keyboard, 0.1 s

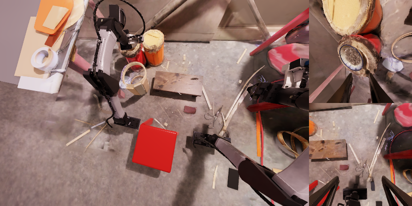R 415 414 123, 12 88 46, 97 -1 -23, 93. L -228 514 513, -3 88 47, 4 47 -88, 36. Camera 730, -10 98 19, 99 11 0

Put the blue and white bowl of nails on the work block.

L> f4 w2 x1
